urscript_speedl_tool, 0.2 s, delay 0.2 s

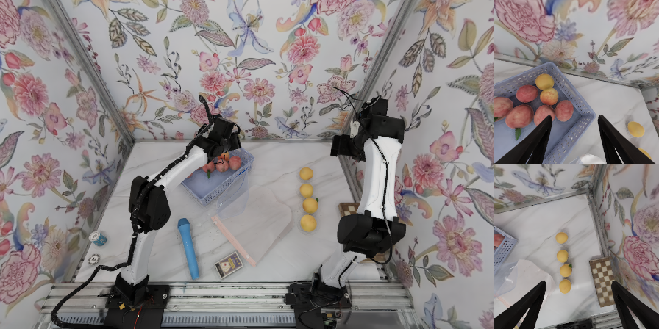R 344 563 513, 10 88 46, 98 0 -22, 92. L -72 671 683, 17 61 78, 95 -32 5, 65. Camera 880, 0 77 64, 100 0 0

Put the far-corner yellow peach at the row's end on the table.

speedl(in_tool([0.000, 0.000, 0.000, 0.00, 0.00, 0.00]), a=5) # right
rq_move(3) # right
speedl(in_tool([0.040, -0.122, 0.165, 0.28, -0.04, -0.52]), a=5) # left
rq_move(78) # left
